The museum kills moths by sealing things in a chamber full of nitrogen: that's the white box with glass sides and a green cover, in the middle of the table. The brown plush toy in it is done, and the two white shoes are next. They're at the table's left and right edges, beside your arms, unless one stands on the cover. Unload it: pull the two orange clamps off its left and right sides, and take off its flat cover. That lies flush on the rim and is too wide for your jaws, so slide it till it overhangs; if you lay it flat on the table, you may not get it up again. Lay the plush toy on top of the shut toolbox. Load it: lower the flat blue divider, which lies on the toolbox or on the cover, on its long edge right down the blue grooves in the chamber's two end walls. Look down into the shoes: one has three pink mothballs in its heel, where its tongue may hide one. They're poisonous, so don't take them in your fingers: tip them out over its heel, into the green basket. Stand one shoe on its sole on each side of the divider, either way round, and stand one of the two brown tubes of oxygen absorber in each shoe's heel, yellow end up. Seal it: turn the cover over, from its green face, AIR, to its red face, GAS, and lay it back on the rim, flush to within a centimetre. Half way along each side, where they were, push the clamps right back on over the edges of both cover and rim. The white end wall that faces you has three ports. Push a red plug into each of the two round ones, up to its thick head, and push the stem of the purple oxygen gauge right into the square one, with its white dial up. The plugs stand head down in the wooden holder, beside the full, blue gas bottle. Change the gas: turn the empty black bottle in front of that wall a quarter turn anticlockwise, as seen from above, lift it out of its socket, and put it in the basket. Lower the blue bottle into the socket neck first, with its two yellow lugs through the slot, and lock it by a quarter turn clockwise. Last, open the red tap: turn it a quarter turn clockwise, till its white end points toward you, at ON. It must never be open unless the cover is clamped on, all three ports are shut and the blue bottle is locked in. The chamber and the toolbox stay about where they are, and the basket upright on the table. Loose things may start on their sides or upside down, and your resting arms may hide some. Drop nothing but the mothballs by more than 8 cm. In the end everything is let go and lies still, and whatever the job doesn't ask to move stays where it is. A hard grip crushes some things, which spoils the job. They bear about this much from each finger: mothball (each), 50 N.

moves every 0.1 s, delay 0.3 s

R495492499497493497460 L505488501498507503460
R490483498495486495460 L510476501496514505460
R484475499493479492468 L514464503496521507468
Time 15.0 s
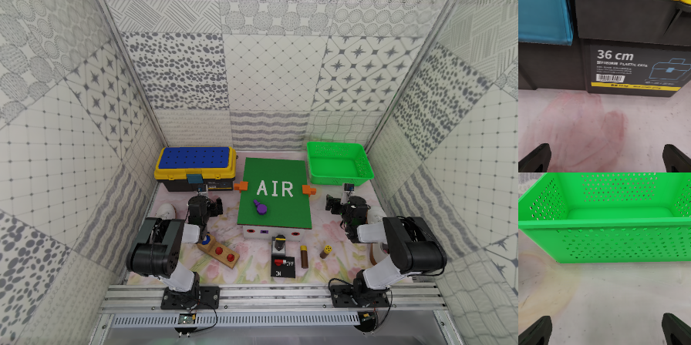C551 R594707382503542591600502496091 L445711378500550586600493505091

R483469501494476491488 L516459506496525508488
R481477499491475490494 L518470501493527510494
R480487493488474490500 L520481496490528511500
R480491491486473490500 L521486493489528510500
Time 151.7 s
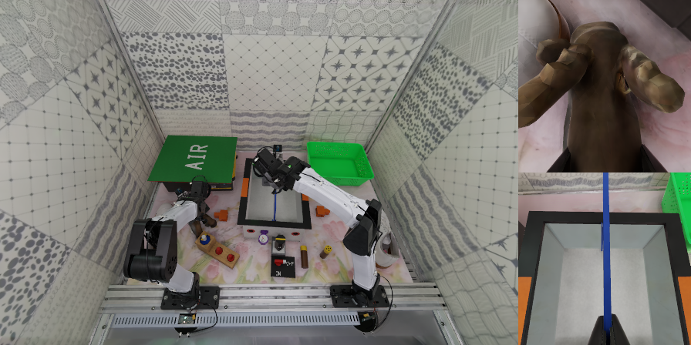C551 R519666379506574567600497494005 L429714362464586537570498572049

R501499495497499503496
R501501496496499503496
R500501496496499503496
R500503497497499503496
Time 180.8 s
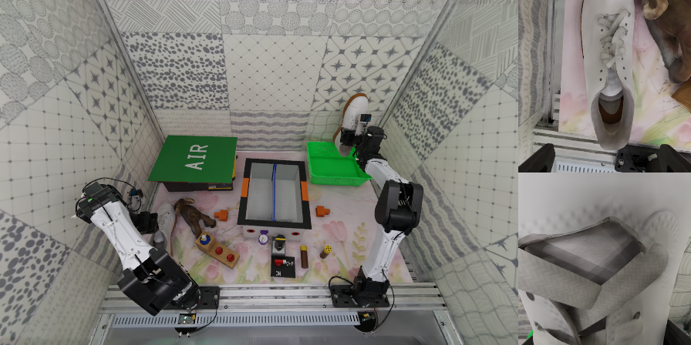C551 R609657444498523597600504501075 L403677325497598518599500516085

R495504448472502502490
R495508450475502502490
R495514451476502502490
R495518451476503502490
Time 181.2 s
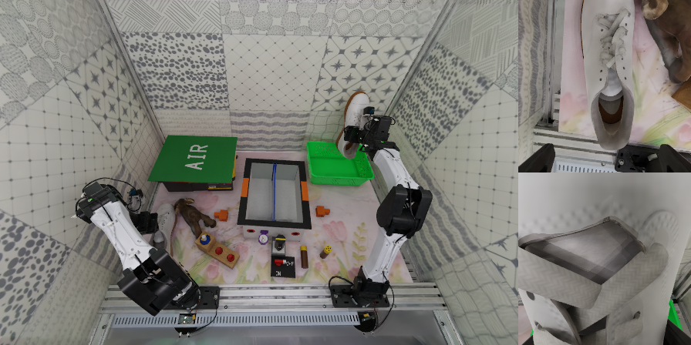C551 R608653433499546589600505498075 L403677325497598518599500516085

R496519454477503502490
R495520453477503502490
R494520452478503503490
R494519453479503503490
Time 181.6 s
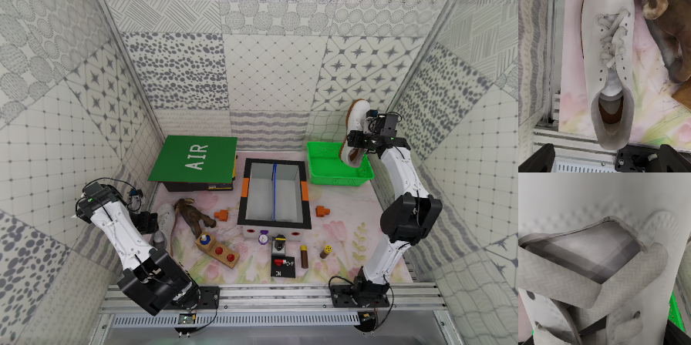C551 R608654421500561579600506495075 L403677325497598518599500516085

R494521451478503504490
R494526449477503504490
R494530449476503504490
R495535447475504504490
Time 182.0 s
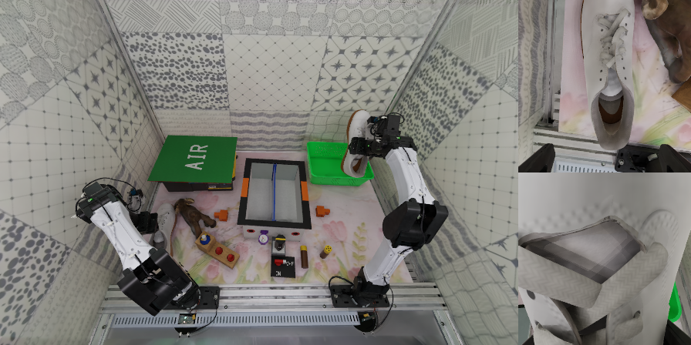C551 R607656407501574567599506491075 L403677325497598518599500516085

R495540445473504504490
R495542445472504504490
R496543444472504504490
R496543443472504504490
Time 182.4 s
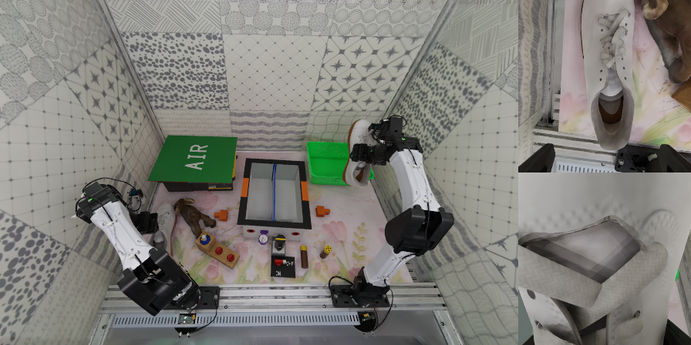C551 R606659395501583555599507488075 L403677325497598518599500516085

R496542441472504503490
R496533453477503503490
R496534453477503503490
R497536451476503503490
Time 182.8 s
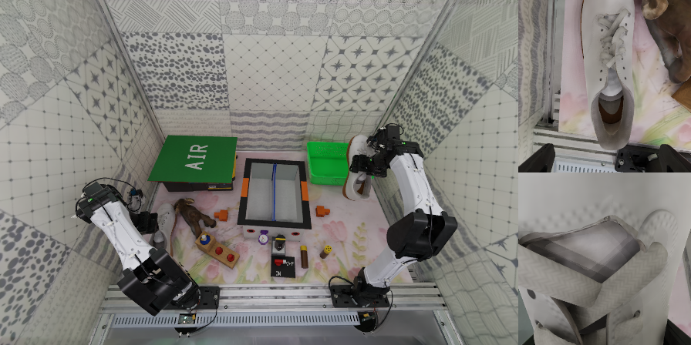C551 R605667383500592540598507484075 L403677325497598518599500516085

R496541444473503503490
R497536450475503503490
R497536449475503503490
R497537447474504503490
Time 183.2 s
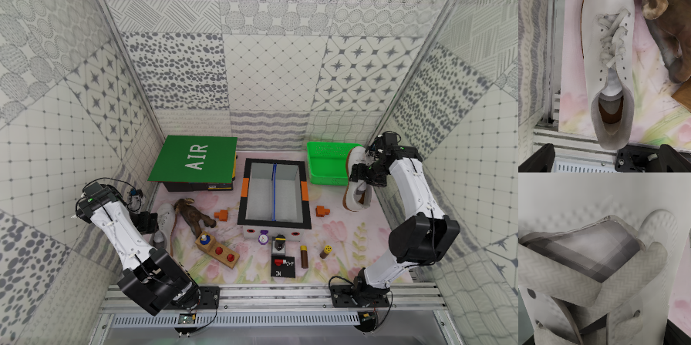C551 R604673374499596529598506482075 L403677325497598518599500516085

R497541441472504504490
R498535448475504503490
R498536448474504503490
R498538447474504503490
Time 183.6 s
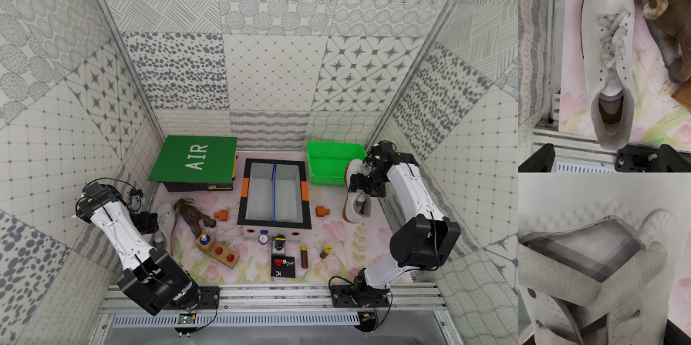C551 R603680365498598517598505480075 L403677325497598518599500516085

R497541444473503503490
R498535448475503503490
R498531453477503503490
R498527457479503503490
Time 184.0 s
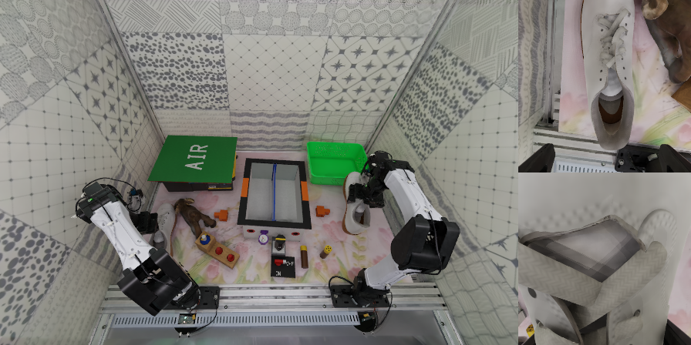C551 R603689357497600506597504477075 L403677325497598518599500516085

R497526457479503503490
R497524457479502503490
R497521458479502503490
R497518460480502503490
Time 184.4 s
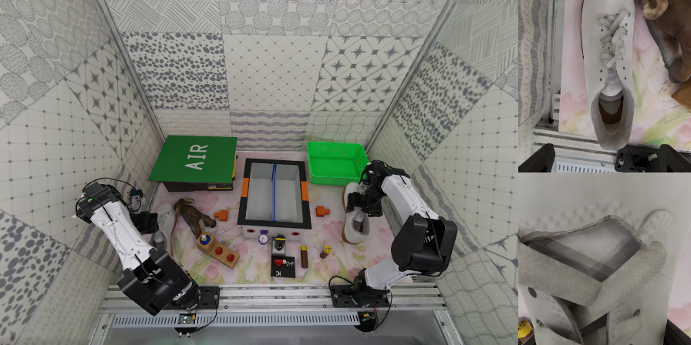C551 R603695353496600500597504476075 L403677325497598518599500516085

R496516460480502502490
R496516460479502503490
R496516458479502503490
R496516458479502503490
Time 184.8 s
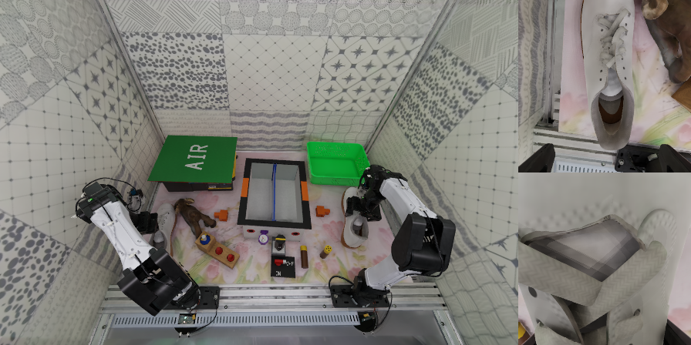C551 R603700350496600497597503475075 L403677325497598518599500516085

R496515459479502503490
R496512461479501503490
R496509462480501502490
R496509462480501502490
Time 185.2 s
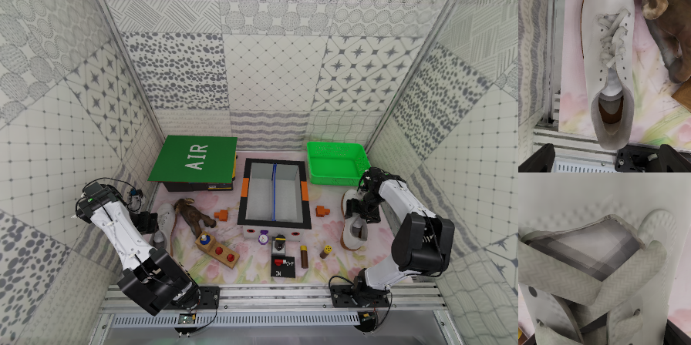C551 R603702349496600496597503474075 L403677325497598518599500516085

R496509462480501503490
R496509462480501503490
R496508463481501503490
R496506467482501503490
R496504472485501502490
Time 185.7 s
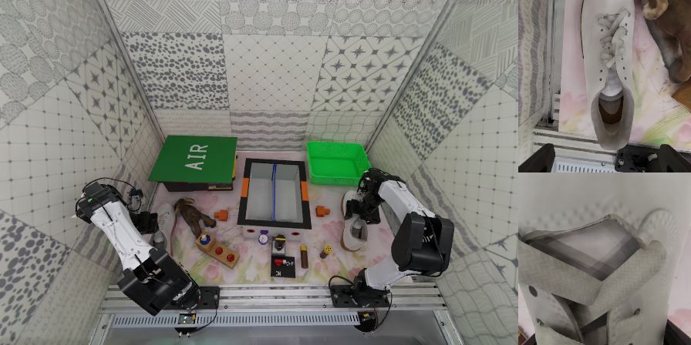C551 R603703348496600494597503474075 L403677325497598518599500516085

R497501478488501502490
R497498483491500501490
R498498487494500501490
R498498491496500501490
